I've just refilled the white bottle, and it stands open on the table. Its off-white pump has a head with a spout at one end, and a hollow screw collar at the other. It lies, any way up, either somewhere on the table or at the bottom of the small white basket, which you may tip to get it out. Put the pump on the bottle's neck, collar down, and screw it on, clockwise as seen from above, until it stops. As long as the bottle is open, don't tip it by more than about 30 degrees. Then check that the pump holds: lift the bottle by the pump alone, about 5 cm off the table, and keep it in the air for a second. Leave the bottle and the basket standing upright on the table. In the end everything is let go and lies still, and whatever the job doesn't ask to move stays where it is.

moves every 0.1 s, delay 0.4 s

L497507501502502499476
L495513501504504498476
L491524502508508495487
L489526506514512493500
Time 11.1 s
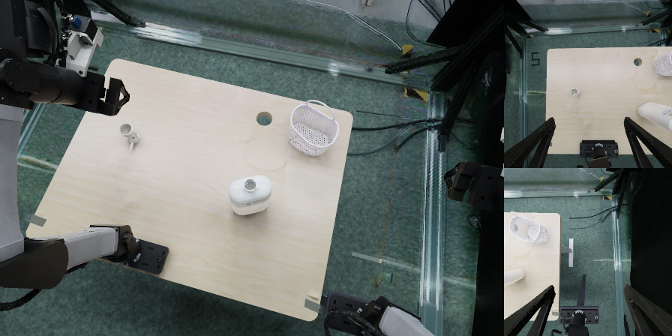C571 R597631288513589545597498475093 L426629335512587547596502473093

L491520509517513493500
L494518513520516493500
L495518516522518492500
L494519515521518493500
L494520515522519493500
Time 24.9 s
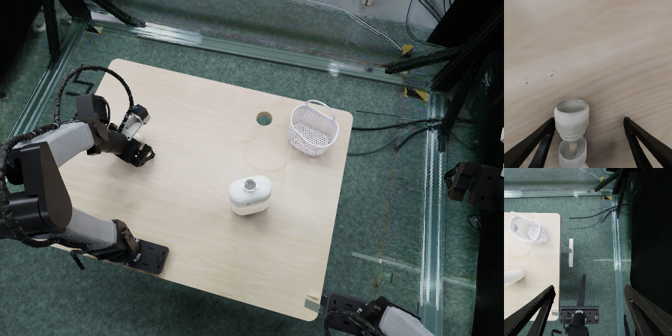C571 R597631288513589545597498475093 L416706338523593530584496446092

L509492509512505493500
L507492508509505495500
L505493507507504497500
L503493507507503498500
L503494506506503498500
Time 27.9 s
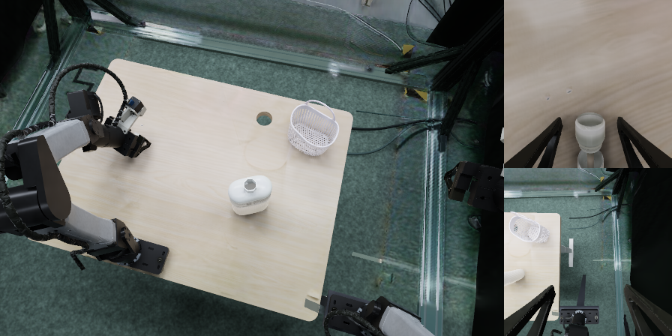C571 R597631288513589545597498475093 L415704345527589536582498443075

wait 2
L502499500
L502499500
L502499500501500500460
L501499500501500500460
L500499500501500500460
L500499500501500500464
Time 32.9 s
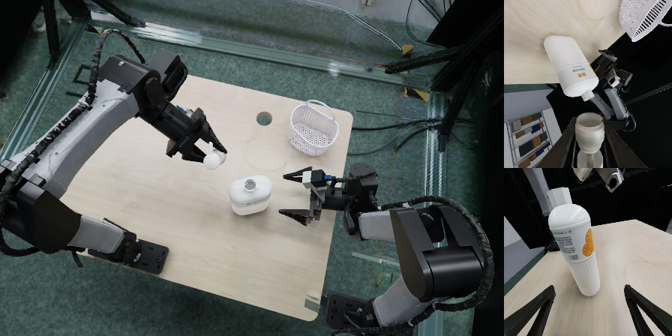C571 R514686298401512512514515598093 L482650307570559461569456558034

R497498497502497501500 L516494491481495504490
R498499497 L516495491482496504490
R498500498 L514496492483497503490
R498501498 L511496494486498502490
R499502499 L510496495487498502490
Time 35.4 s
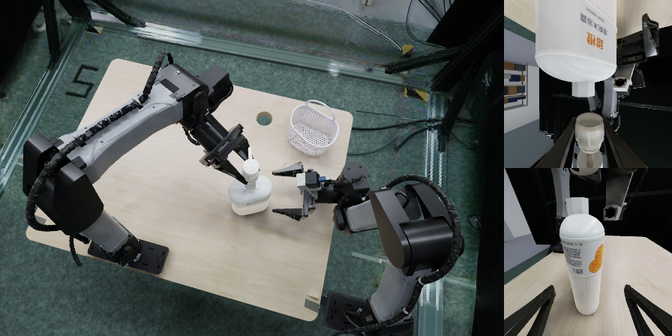C571 R510684298400504502502502600093 L498650297568543440566501575034

R482499498 L500513493
R484498500 L500510494
R489497502502502501500 L500504496503500497490
R492497503502502501500 L499500498504499497490
R493497503503502501500 L499496499504499496490
R492497502503502501500 L498496498504500497490
R491497501503502501500 L498496498503500497490
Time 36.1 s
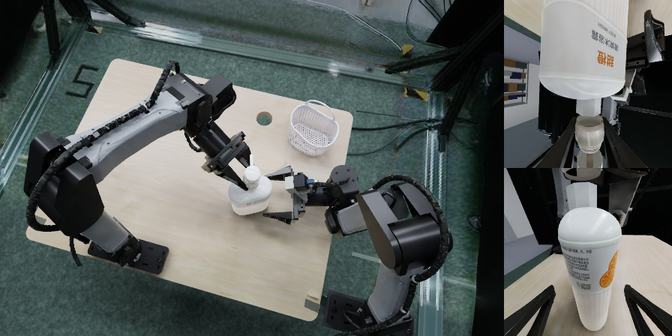C571 R503685296400505500500504600093 L498655295566543439566505575034

R491497501503502501500 L498496498503500497490
R494497502503502501500 L498497498503500498490
R496497503503502501500 L499497499
R498497503503502500500
R499497503
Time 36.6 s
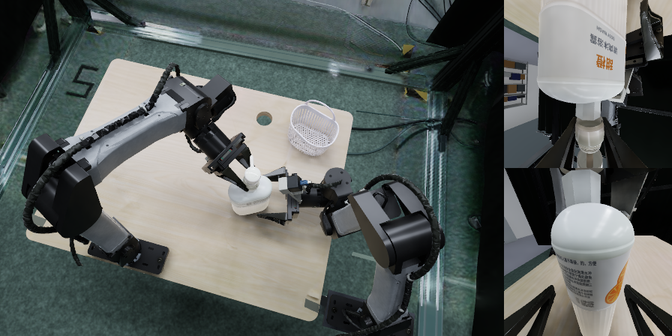C571 R500685295400505501501504600093 L498655295567543440566504575034

R499496502 L500502500
R500496502503501501460
R500495502503501501460
R500495502503501501460
R500496501503500501460
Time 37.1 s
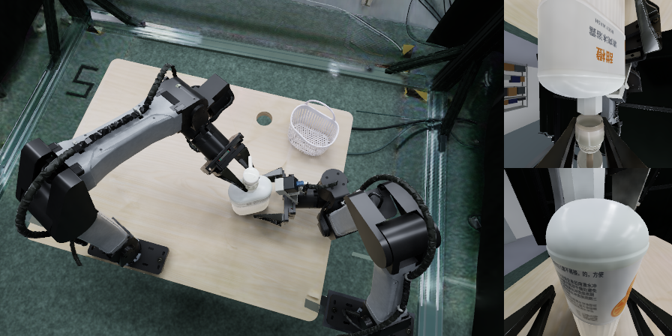C571 R498686295400505501501505600093 L498654294568543441566500575034

R500496501503500501460
R500496501503500501460
R500496501503500501460
R500496500
R500497500
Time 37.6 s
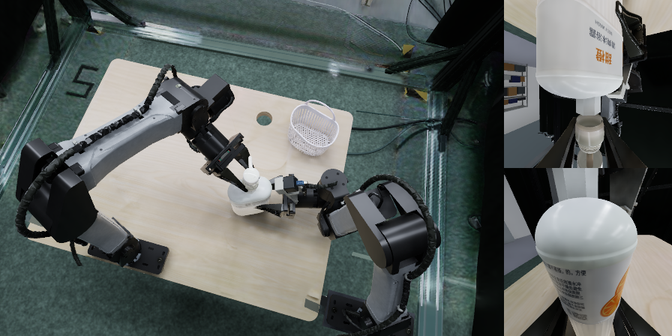C571 R498686295400505502502505600049 L498654294568543441566500575034

R500498500
hold
hold
hold
hold
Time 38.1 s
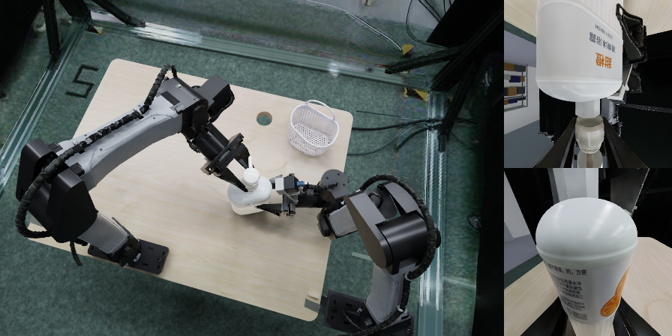C571 R498685296400504502502502600049 L498654294568543441566500575034

L500502500
L499503499
L499503499
L500502499
hold
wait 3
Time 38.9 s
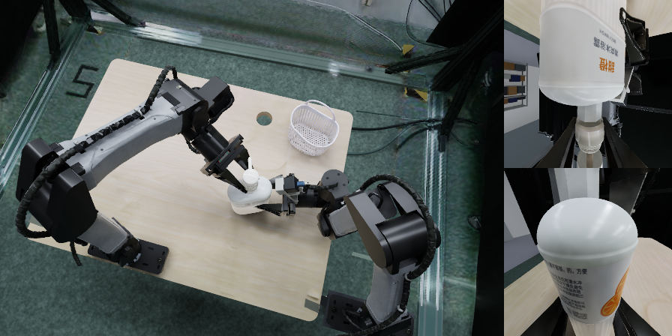C571 R498685296400504502502502600049 L498655294568543440566502575034

L500502501
L500504501
L500506501
L500508501
L500507501
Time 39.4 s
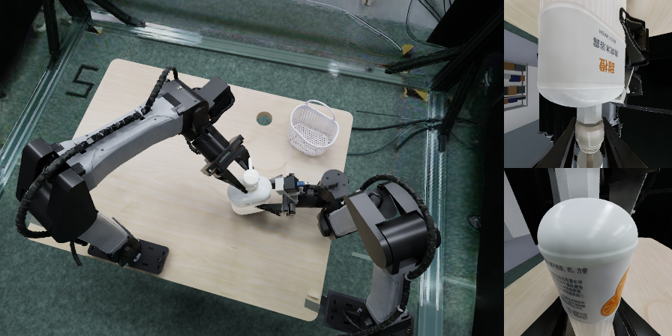C571 R498685296400504502502502600049 L498655294568543440566501575034

L500507501
L501506502
L501504502
L501502502
hold
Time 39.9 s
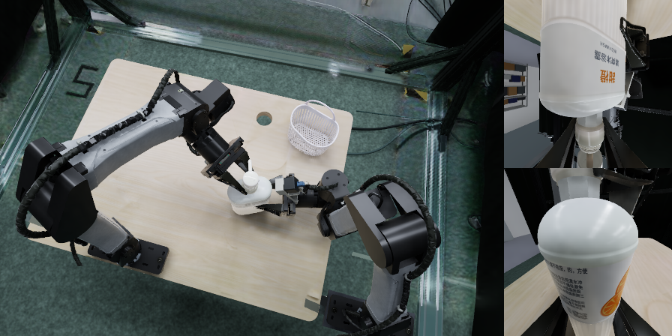C571 R498685295400504502502502600049 L498657293567543440566502575034

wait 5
L500501501499500499540
L500501501499500499540
L500500500500500499537
L500499498499500499506
L500498498
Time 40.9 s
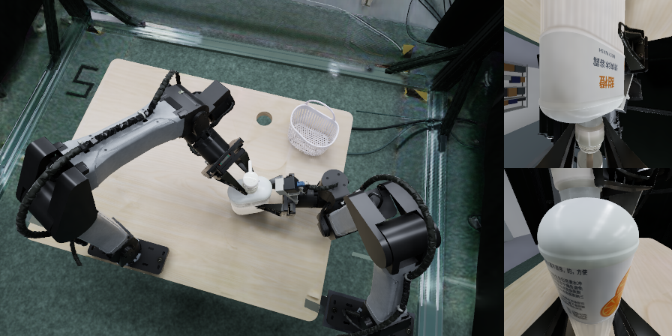C571 R498685295400504502502502600049 L498659294568544441566501575036

L500498499
L500497499
L500498499
hold
L500499500501500500500
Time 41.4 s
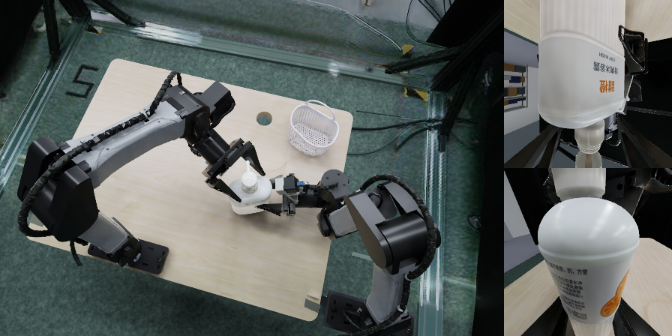C571 R498685296400504502502502600048 L498659294568543440566501575076

L500498500505503503500
L499498500509505505500
L499498502515507509500
L498501501519510512500
L496504501521511515500
L494508502522511518500
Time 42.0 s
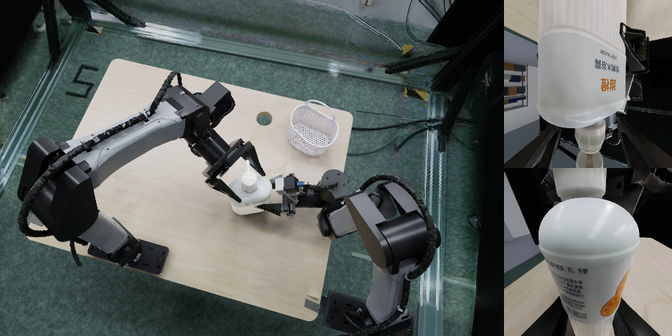C571 R498685296400504502502502600048 L498659294567543440566501575076

L493510503523511519500
L492510504524511519500
L491510505524511519500
L490509507524510519500
L490509508525510519489
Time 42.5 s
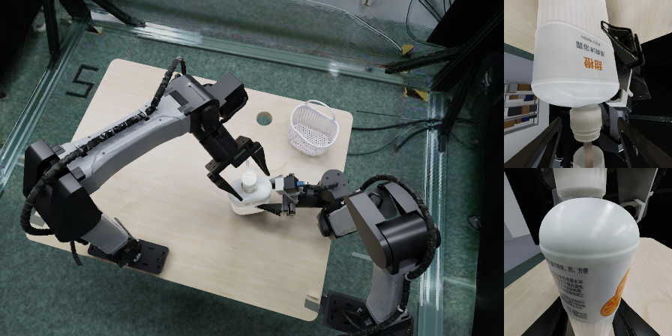C571 R498685296400504502502502600048 L499656293555562444575492566076

L490509509525510519489
L490508510526510518493
L490508511526510518500
L490507512526510518500
L491506513526510518500
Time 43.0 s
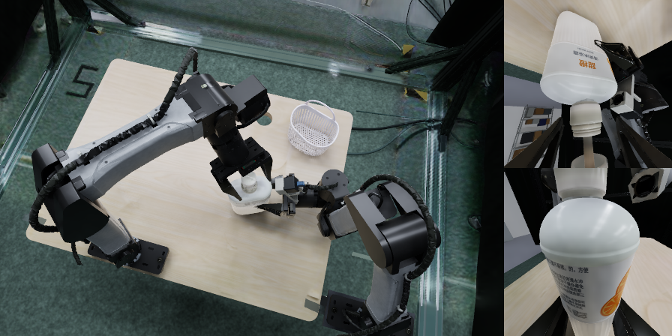C571 R498685296400504502502502600048 L499657292536583457585490552069

L491505514526510518500
L491505515527510517500
L491503515523508514500
L491502515519506512500
L493500515514503508500
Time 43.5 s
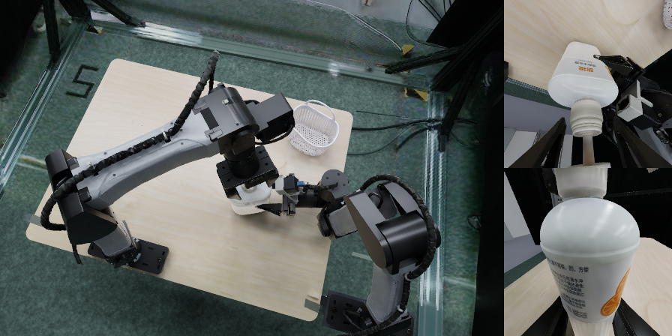C571 R498685296400504502502502600048 L499658292516596477593494537065

L494500514510501506500
L496499512508501504500
L497499510507501504500
L497499509506501504500
L498499508505501503500
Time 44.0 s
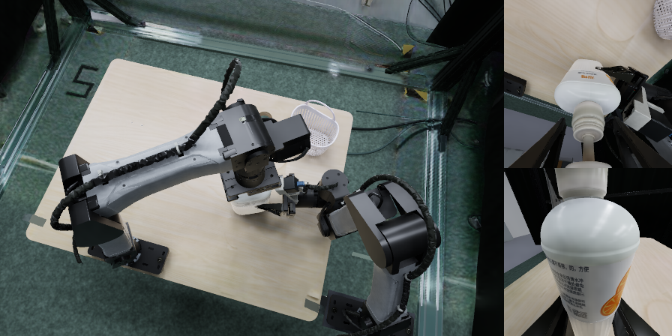C571 R498685296400504502502502600048 L497659293503600493596499528065

L498500505503500502500
L498500503
hold
hold
hold
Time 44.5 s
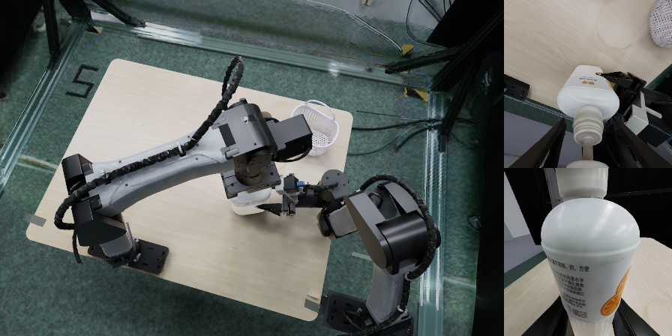C571 R498685296400504502502502600048 L497659295500600498596500527065

hold
L500499501
L500498503
L500498503500500500494
L500499502500500500494
L499500500500500500488
L499501501500500500488
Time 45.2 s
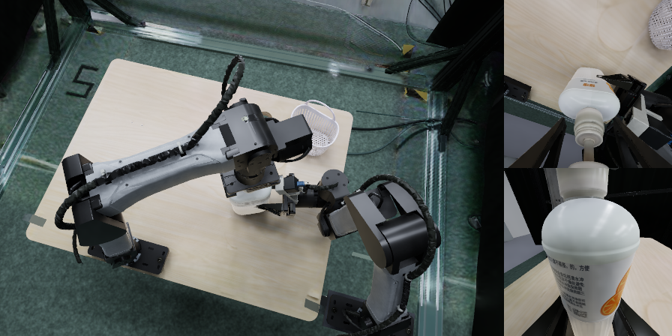C571 R498685296400504502502502600048 L496659295499600499596501527065

L499501501500500500488
L499501501500500500488
L499501500500500500488
L499501500500500500488
L500501500500500500488
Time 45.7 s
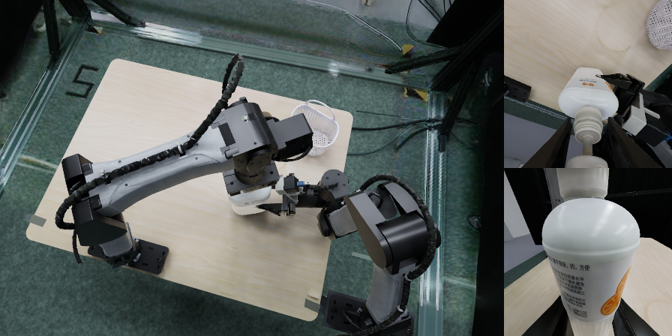C571 R498685296400504502502502600048 L496659296500600500596501527049

L501501500500500499488
L501501500500500499494
L501501500500500499494
L501503500500505499494
L501505500499510499504
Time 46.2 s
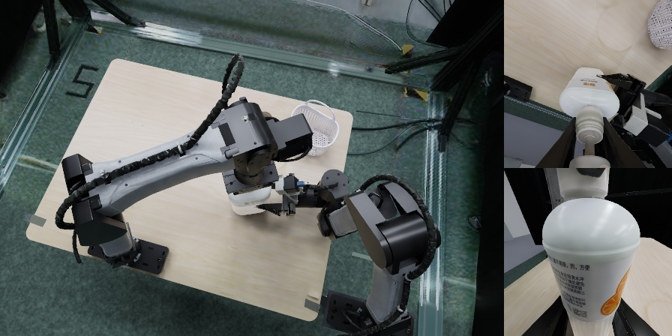C571 R498685296400504502502502600048 L496659295499600499596501526035

R500498501 L501508499499514500500
R500497501 L501508499499512500500
R500497501 L501508499499520500500
R500497501 L500507499498529501500
R500497501 L500507499498537502500
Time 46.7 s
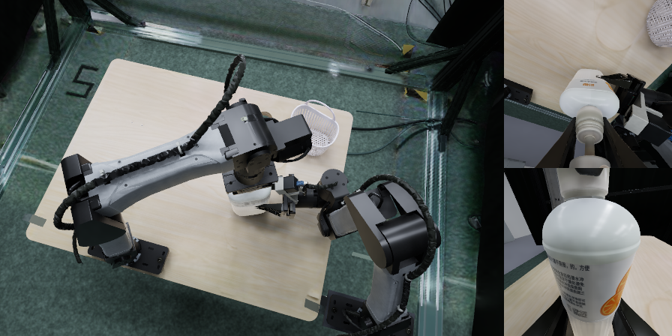C571 R498685295400505502502504600048 L496659296499600500598501522035

R500497501 L500507499498541502500
R500497501 L500507499498542502500
R500498500 L500507499498543502500
R500498500 L500507499498544502500
R500498500 L500507499498544502500
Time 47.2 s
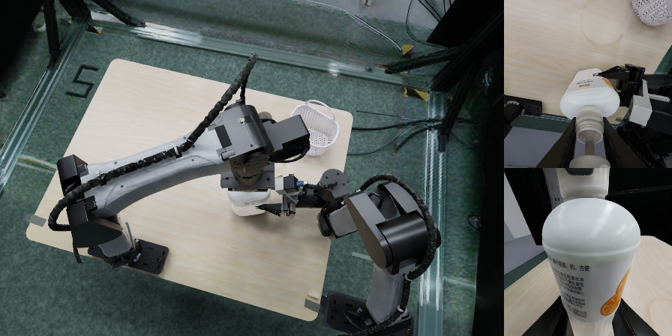C571 R498685295400505502502504600048 L496659296501600501600499493035

R500499500 L501507499498544502500
L501507499499543502500
L500507499499543502500
L500506500499543502500
L501506500499551502500
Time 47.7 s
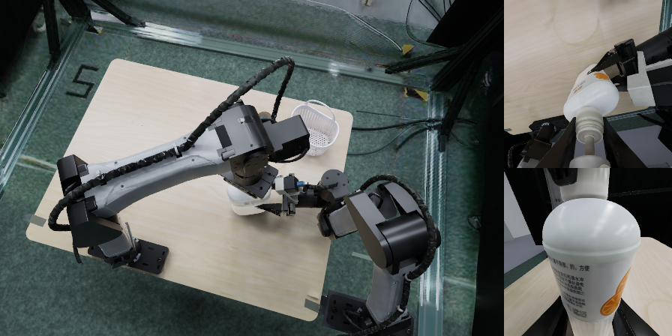C571 R498685296400504502502502600048 L496660295500600500583500444035

L501505499499558502500
L501505499499564502500
L501505499499567502500
L501505499498568502500
L501505499498570502500
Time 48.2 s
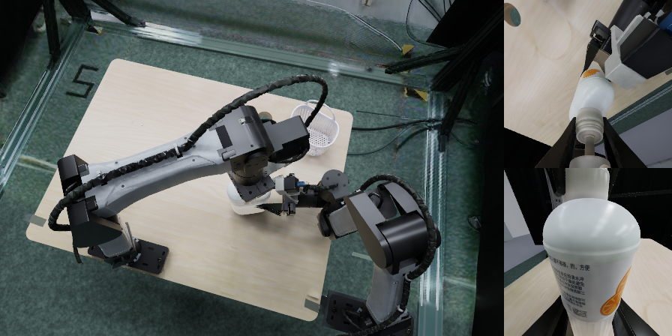C571 R498684296400504502502501600048 L496660295500600500542500409035

L501505499498571502500
L501505499499571502500
L500505500499553502500
L500505499499537502500
R500501496497497500490 L500505497498525502500
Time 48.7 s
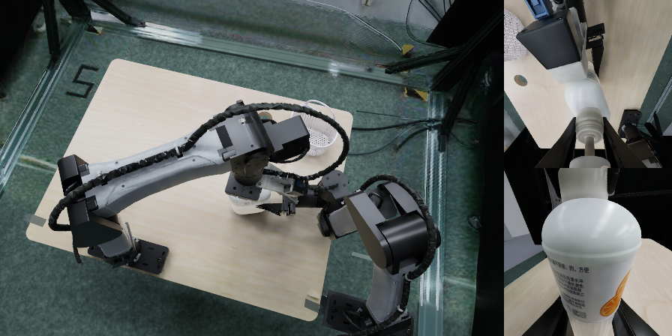C571 R498684296400504503503501600048 L496660295500600501466501406035

R499501493497496500490 L500505495498520503500
R499501493496496500490 L500505495498517503500
R499501493496496500490 L500505495498516503500
R500501493496496500490 L500505495498514503500
R500501494497496500490 L499504495498512503500
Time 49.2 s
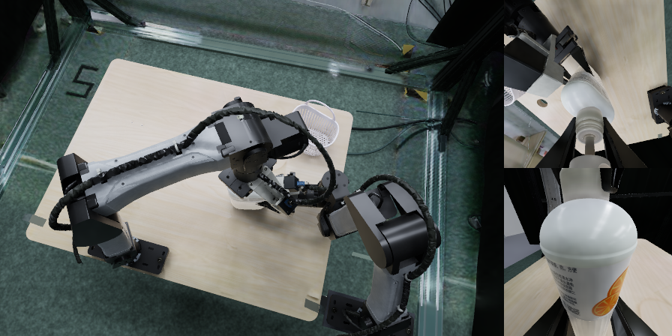C571 R498684297400504506506499600046 L496660297501600502432502427035

R500499495498496500490 L499503496498510502500
R500498496499497500490 L499502496499509502500
R500497498 L499501497499506501500
R500497499 L500500498500503501500
R500497501
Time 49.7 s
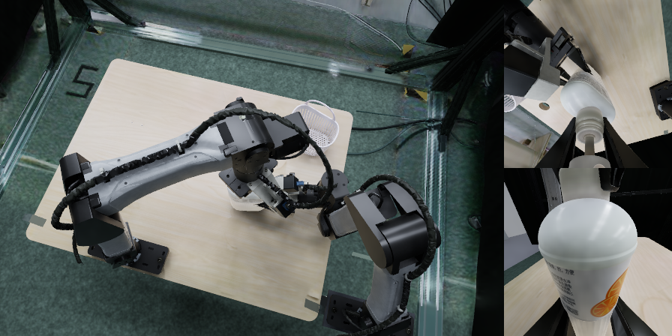C571 R498685297400505505505501600046 L496661297500600501427500432035

R500497503
R500497505502503500490 L500500502500496499500
R500497506502503500490 L500500502500495499500
R500497506503504500490 L500500502500495499500
R499497506503504500490 L501500502500495499500
